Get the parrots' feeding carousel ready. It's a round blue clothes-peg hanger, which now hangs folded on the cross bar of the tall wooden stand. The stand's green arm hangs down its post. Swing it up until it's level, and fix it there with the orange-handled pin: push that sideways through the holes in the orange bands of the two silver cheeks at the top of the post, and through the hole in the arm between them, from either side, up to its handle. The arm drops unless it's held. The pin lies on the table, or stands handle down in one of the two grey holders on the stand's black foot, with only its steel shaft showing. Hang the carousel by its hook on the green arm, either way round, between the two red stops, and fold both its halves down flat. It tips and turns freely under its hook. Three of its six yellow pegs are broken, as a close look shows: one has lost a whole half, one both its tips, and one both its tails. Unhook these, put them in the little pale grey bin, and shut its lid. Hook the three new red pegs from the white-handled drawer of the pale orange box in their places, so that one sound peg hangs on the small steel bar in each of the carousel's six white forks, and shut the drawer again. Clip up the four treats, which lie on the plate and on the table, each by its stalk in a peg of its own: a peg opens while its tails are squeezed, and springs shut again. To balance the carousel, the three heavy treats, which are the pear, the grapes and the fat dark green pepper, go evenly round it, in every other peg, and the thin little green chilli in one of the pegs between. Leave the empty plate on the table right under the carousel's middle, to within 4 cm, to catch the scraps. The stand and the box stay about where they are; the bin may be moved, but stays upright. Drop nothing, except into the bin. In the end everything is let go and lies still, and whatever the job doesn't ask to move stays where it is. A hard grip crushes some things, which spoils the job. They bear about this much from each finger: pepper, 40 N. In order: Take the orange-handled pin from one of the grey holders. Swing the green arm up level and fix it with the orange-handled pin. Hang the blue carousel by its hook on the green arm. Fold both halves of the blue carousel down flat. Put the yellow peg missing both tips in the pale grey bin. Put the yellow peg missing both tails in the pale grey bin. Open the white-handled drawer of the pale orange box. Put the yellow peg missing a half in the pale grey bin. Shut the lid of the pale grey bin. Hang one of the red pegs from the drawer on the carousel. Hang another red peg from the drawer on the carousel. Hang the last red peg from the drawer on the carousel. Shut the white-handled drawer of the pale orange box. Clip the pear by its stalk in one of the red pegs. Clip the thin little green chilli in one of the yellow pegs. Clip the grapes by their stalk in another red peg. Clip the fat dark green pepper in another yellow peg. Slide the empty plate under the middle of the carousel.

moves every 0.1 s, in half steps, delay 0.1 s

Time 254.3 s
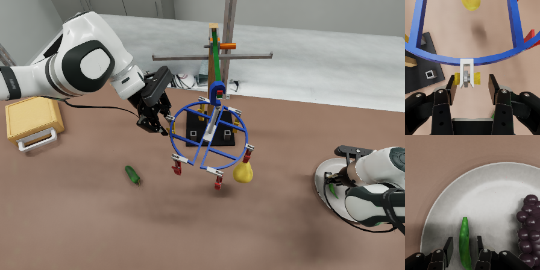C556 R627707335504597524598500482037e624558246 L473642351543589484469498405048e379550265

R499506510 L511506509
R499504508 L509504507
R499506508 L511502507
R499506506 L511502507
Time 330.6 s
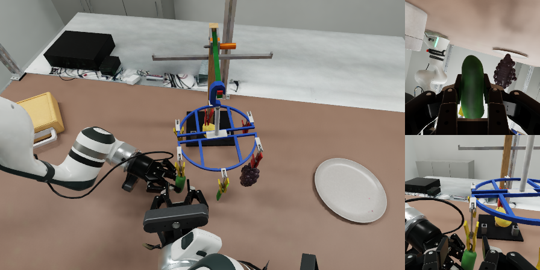C556 R483641307487534593599499514052e588552220 L482676317589527464529526592032e378562284

hold
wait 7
R515502460497502496537 L500498500500498500532
R531502417497504494537 L500498500500498500532
R572502407491510481536 L500498502500498500532
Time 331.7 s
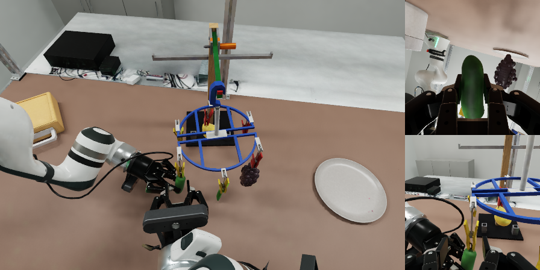C556 R483642305487536592599499514059e588551220 L482676316589527464529527592036e378562284

R615494414489518467523 L500498502500498498523
R647484438490522459510 L503498504500498498511
R662476458490522455500 L503498504
R665480467486522456500 L476490513
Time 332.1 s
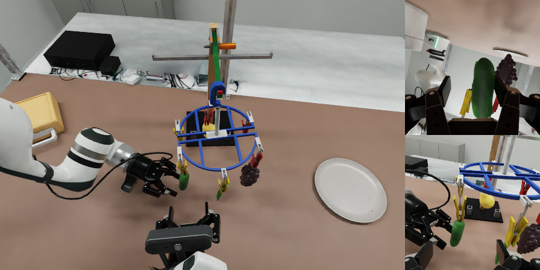C556 R494645294501545589599485507088e591548214 L482675316589527464529526592063e377561283

R664486474482522456500 L447482523
R671492479475522453500 L410464536
R679498482469522450500 L381452543
R682502487461520451500 L363438543
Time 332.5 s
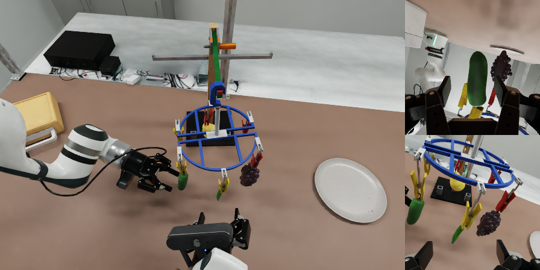C556 R515646290522555581592462501088e598545208 L476673321591526466527525593063e375560282

R681504494455520454500 L356428542497504505500
R680504500450518456500 L391442527495504507500
R678506504446516461500 L425460512495504507500
R673510509443512467500 L465482495495506507500
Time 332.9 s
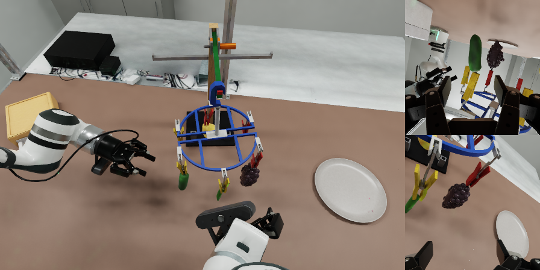C556 R538649289543566561581442507088e603543205 L456663329591525468527524593063e368555278

R669512511440510472500 L486500486495508507500
R666516516436508478500 L494508485495508507500
R660516517433508483500 L494510489495506507500
R656518519432506491500 L494510489495506507500
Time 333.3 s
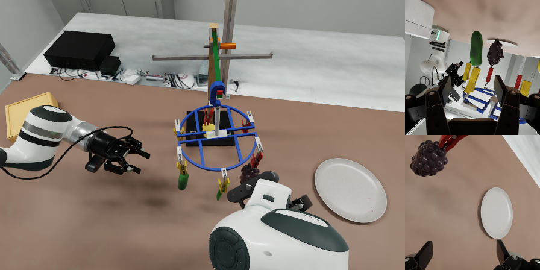C556 R560652293554576535573437525088e607542206 L454660329591525468527524593063e367554275

R650518522431504497500 L495508491495506507500
R640522523432502507500 L497506492495506505500
R634526524431500513500 L500504498
R626532519432498521500
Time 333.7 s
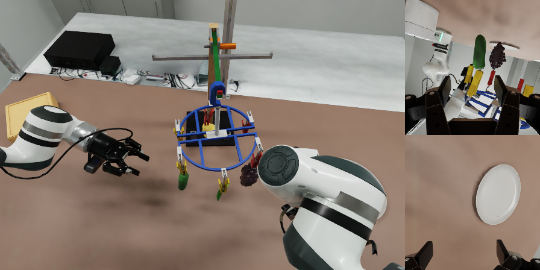C556 R582656298553584506573450547088e610542210 L453661328590527465528526592063e367554275

R619536514433498525500 L503500506
R613538511436496533500 L501498508
R609538511441494538500 L501500508
R607538512448492545500 L501502506
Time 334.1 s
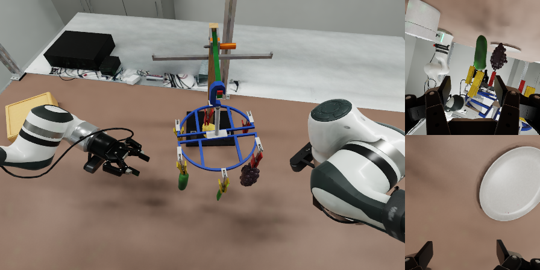C556 R600661302539589479576481562088e614544218 L453661328589527464529527592063e367554275

R607538514452492551500 L501502504
R605538514459492556500 L500504502
R601538515466492561500 L500504502
R595538515472490564500 L500504502
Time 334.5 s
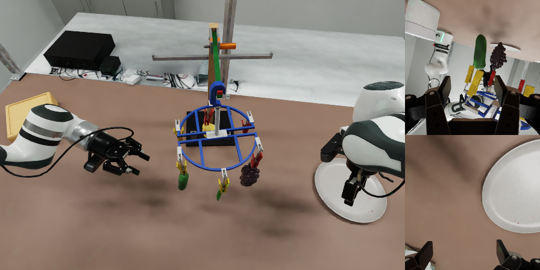C556 R617667306515591461572517567088e618547228 L453661328589527464529527592063e367554276

R591536516479490567500
R587536518487490568500
R586536521493492570500
R584536521503492568500
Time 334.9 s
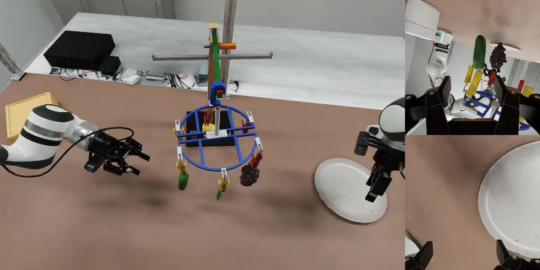C556 R632672310486588454556545570088e627552238 L453662328589527464529527592063e366554277

R584536523509492569500
R582536523519492566500
R580536525525494565500
R576534526532494560500
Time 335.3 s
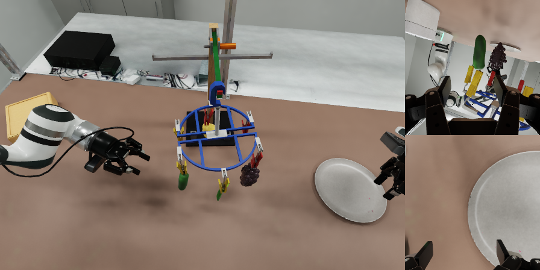C556 R646679314458582461534554577088e638560246 L453662328589527464529527592063e366554277

R572532525538496557500
R564530526542498555500
R560528526546498554500
R558526526547500552500
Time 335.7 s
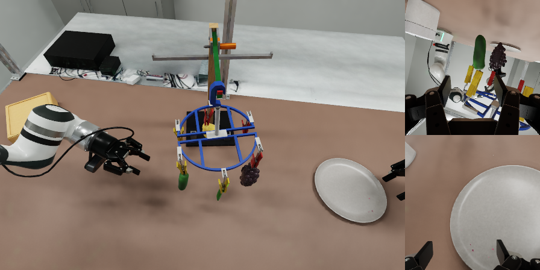C556 R660685319436574478517542589088e651568249 L453662328589527464529527592063e366554277

R558526528549500552500
R558528528551502552500
R559530530552502554500
R550554527545502546500
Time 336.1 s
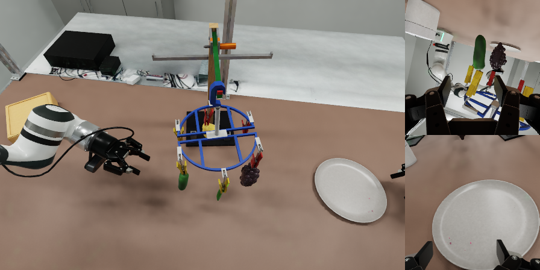C556 R670690322420560497510518598088e665578249 L453662328589527464529527592063e366554277

R540576525536500540500
R519562520520500528500
R500534516509498519500
R492504513502498512500
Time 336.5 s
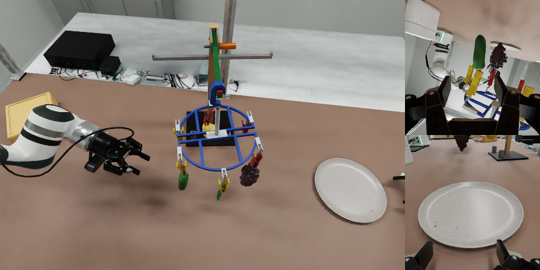C556 R678701325412546509510500600088e677593249 L453662328589527464529527592063e366554277

R489482510499498508500
R490474503499498506500
R490476497497498505500
R491484495495500505500
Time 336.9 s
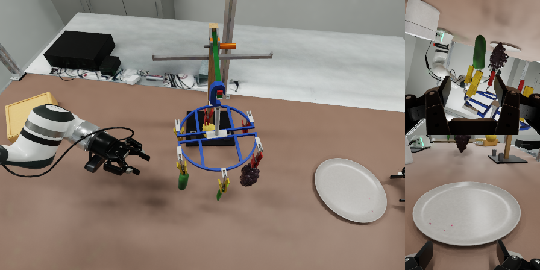C556 R678701327410543508508498600088e678598249 L453662328589527464529527592063e366554277

R493490495494502503500
R495494495
R497496496
R497496496
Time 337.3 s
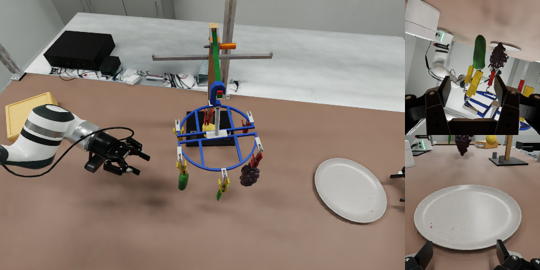C556 R677700327410542508508499600088e678598249 L453662328589527464529527592063e366554277

R497498496
R497498496
R497500496
hold
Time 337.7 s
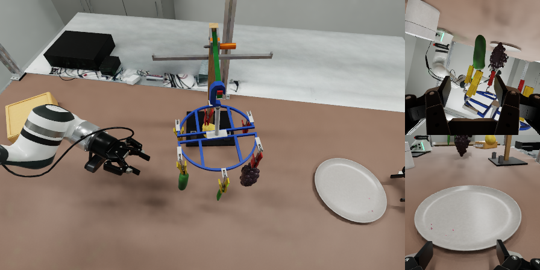C556 R677700326410542508509500600088e678598249 L453662328589527464529527592063e366554277

hold
hold
hold
hold
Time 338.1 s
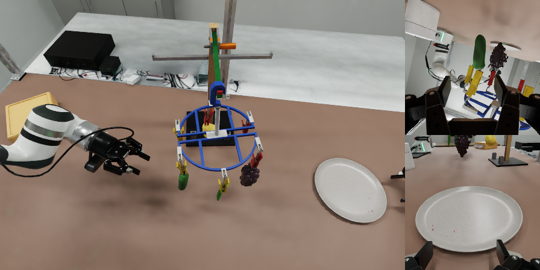C556 R677699326410542508509501600088e678597249 L453661328589527464529527592063e366554277

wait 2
R502518502
R500534502
R500548502
R500560502
R492558503
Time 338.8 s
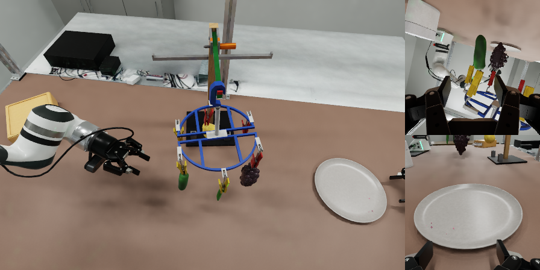C556 R677702326410543509510501599088e679598249 L453661328589527464529527592063e366554276

R489552506
R483536508504496501500
R481524509506496499500
R473518510506496499500
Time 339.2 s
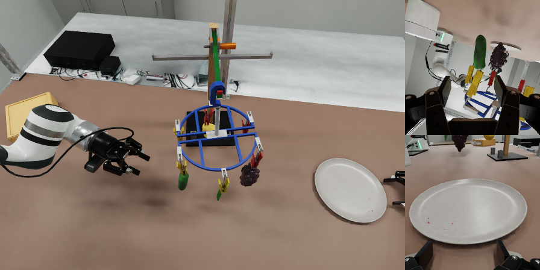C556 R674707326410542509511502599088e679600250 L453661328589527464529527592063e366554276

R467514509504496499500e496498503
R450512507504496499500e492486503
R438510504
R421506501
